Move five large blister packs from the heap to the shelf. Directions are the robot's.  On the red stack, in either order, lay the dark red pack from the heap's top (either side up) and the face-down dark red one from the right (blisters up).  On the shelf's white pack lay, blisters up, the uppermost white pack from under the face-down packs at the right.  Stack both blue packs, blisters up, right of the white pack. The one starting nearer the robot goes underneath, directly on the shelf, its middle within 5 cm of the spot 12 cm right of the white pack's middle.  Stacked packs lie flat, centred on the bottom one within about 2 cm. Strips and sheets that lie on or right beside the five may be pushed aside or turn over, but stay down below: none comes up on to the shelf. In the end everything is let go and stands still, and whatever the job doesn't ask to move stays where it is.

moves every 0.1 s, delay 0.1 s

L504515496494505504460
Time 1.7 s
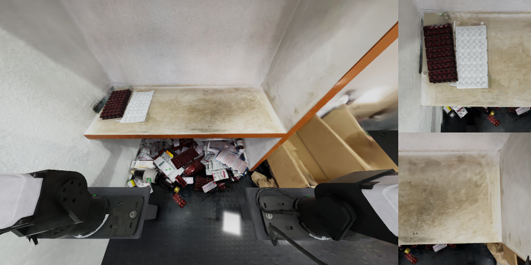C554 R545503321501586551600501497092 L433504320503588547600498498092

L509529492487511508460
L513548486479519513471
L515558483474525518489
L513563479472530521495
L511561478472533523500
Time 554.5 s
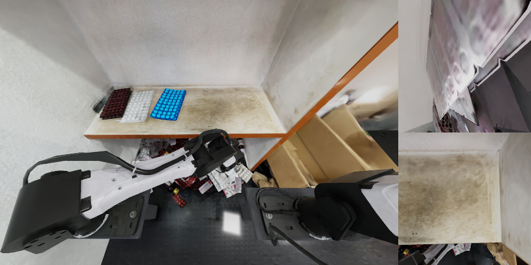C554 R545503322501586551600500497043 L516666337460549577519587455040

hold
hold
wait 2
L500500502501500500500
L499500504502499501500
L497501506503499501500
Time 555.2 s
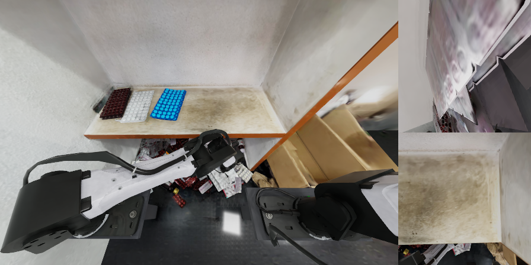C554 R545503322501586551600500497043 L516666337460549577519587455040

L496501506503499501500
L496500506503499502500
L497499507503500501500
L497499507503500501500
L496499506503500502500
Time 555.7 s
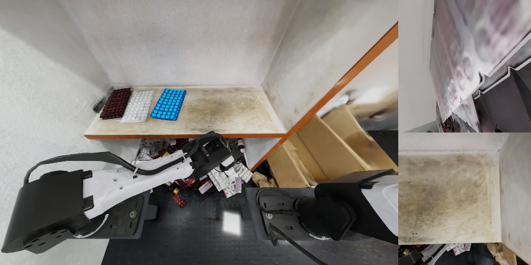C554 R545503322501586551600500497043 L515667339458546579518589458040

L495500505503500503500
L495499507503499502500
L494500506503499501500
L494500504
L495501502
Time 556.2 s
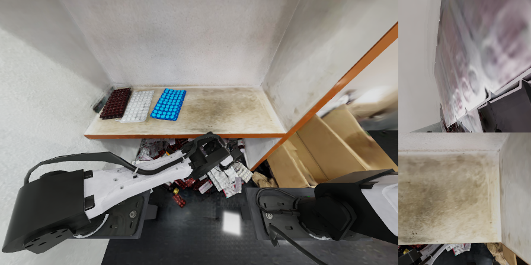C554 R545503322501586551600500497043 L515666341458543580517590460040

L495501501
L495501500
L495501501
L495501501
L495501500
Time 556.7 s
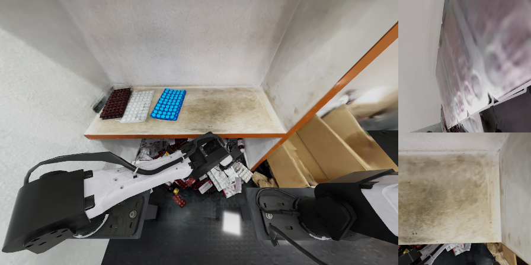C554 R545503322501586551600500497043 L515666342458542580517591461040

L496502499
L497502498
L498502498
L498502498
L499502498
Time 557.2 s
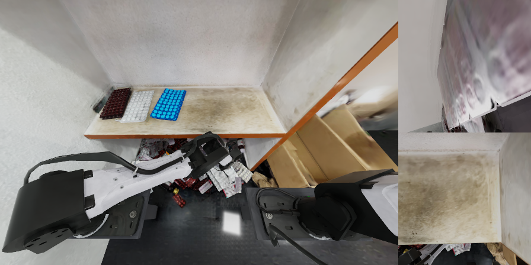C554 R545503322501586551600500497043 L514666342457541580516591462040

L500502499
L500502499
L500502499
L500502499
L500502499
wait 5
L500501499499500500494
L500501499499500500494
L501500500500500500488
L501498501501500500488
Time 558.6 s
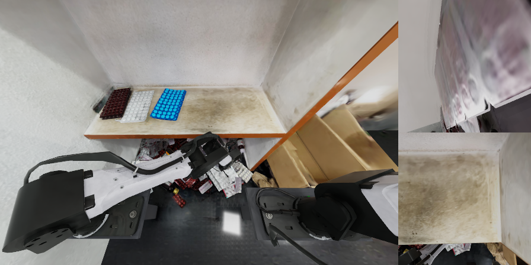C554 R545503322501586551600500497043 L513667342457542580516591461032

L502498501501500500488
L501498501501500500488
L502498501501500500489
L501498501501500500491
L502498501501500499493
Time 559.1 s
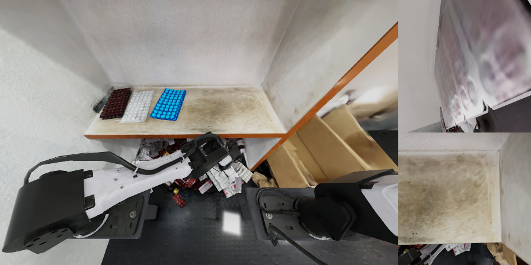C554 R545503322501586551600500497043 L513667342457542580516591461009

L501498501501500499495
L501498501
hold
hold
hold
hold
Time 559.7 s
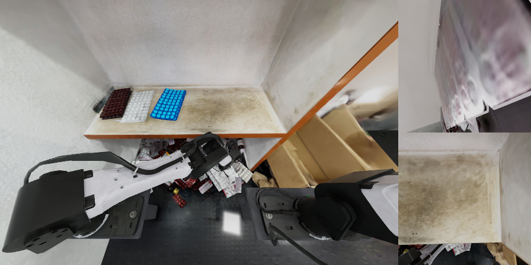C554 R545503322501586551600500497043 L513667342457542580516591461000

hold
hold
hold
hold
L502499500
L502499500
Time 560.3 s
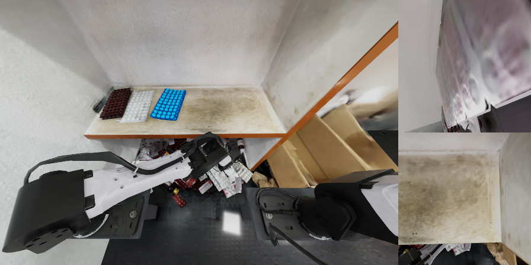C554 R545503322501586551600500497043 L513667341457541580516591462000

L502499501
L503499501
L503499501
L503500501
L503500501
L503499501
L503499501
L503499501
L507497493
L511495486499501499500
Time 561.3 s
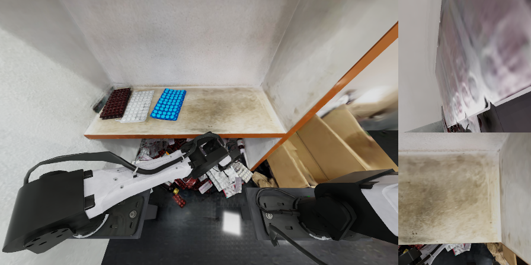C554 R545503322501586551600500497043 L513667341456541580515591461000

L515492481501500494500
L521489477504500489500
L523486477507497481500
L523484480511493475500
L521483485513489469500
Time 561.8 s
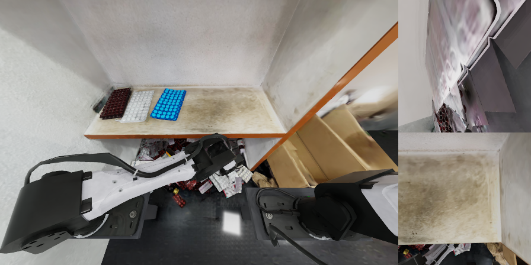C554 R545503322501586551600500497043 L515667333459547578523589459000

L521483488514487465500
L519484490514486464500
L519485491514485464500
L519485491514485464500
L519485490514484464500
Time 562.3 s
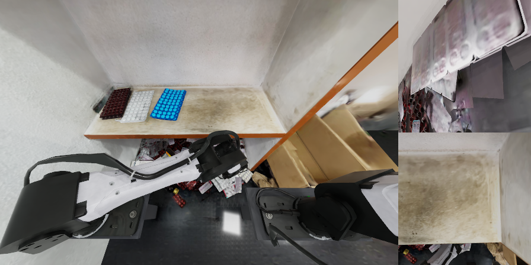C554 R545503322501586551600500497043 L519665328465552578560576476000

L518484490513484464500
L518484490513484463500
L517484491513483464500
L516484491512483464500
L516484490511483464500
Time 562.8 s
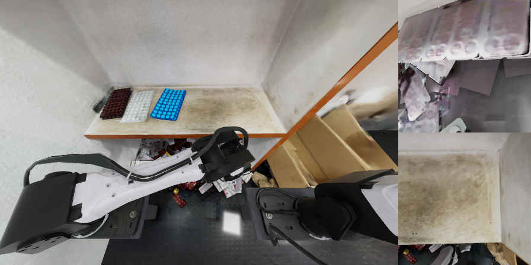C554 R545503322501586551600500497043 L523663324472556578589546500000

L515484490510483465500
L515484491509484470500
L514485493509486474500
L512487496507491482500
L509488498506495489500
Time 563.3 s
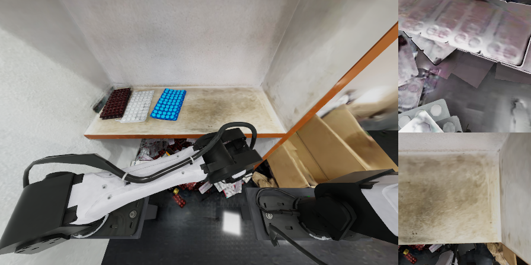C554 R545503322501586551600500497043 L525661320477560577597511521000

L508488499505498494500
L509487500505499496500
L510487501505500497500
L511487501505501498500
L509488501504501499500
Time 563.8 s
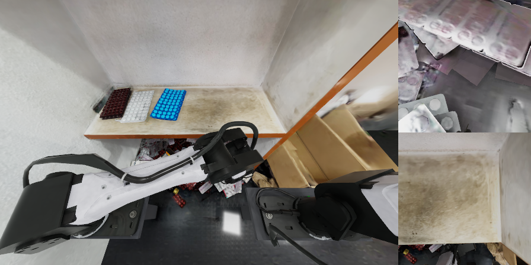C554 R545503322501586551600500497043 L526661320478560577597504525000

L504491502504500500500
L500495502
L497499501
L497500500
L498501500
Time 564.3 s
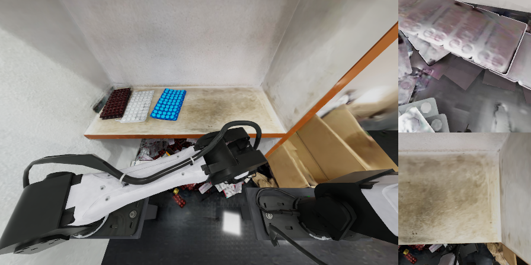C554 R545503322501586551600500497043 L528658320479557579597501525000

L498502499
L499502499
L499502499
L499502499
L499502499
L499502499
L499502499
hold
L501504509499502502540
L503507517499505503540
L504509525499507505540
L498512529498507509540
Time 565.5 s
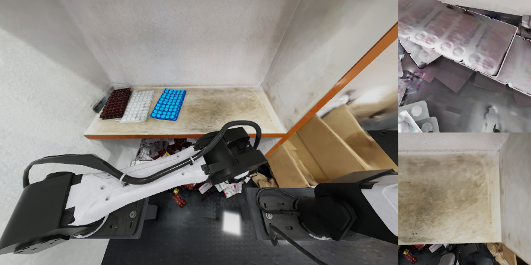C554 R545503322501586551600500497043 L531657322483556581598499522044

L491517530497507512540
L488521527497508513521
L488522525498508512506
L489521523498507512500
L489519517498506510500
